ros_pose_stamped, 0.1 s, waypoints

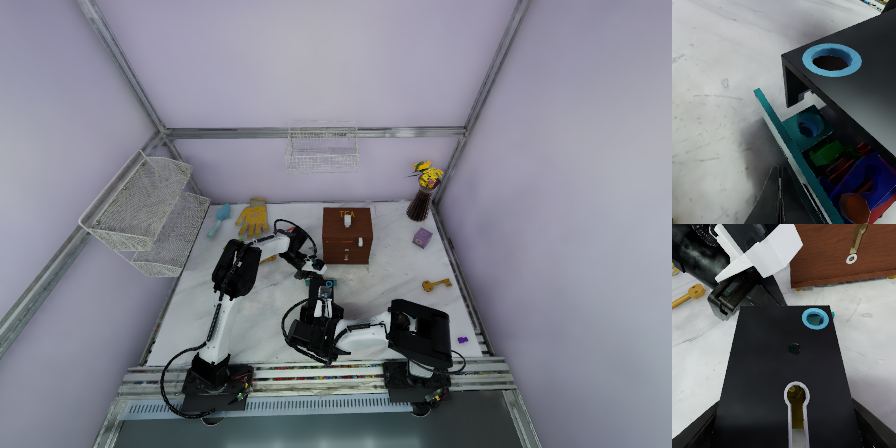R 202 -6 69, 81 8 -58, -1 -99 -16, 87. L 326 -1 16, -40 -69 -61, -86 50 -1, 1. Camera -109 -49 904, 63 -2 -78, -3 -100 0
right_pose: {position: {x: 0.2016, y: -0.0064, z: 0.0685}, orientation: {x: -0.887, y: 0.041, z: -0.455, w: 0.068}}
right_gripper: {position: 0.0869}
left_pose: {position: {x: 0.3256, y: -0.0014, z: 0.0161}, orientation: {x: 0.444, y: -0.778, z: 0.226, w: 0.383}}
left_gripper: {position: 0.0010}

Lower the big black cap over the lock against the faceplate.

right_pose: {position: {x: 0.2017, y: -0.0062, z: 0.0632}, orientation: {x: -0.886, y: 0.038, z: -0.456, w: 0.068}}
right_gripper: {position: 0.0806}
left_pose: {position: {x: 0.3256, y: -0.0014, z: 0.0161}, orientation: {x: 0.445, y: -0.777, z: 0.225, w: 0.384}}
left_gripper: {position: 0.0018}
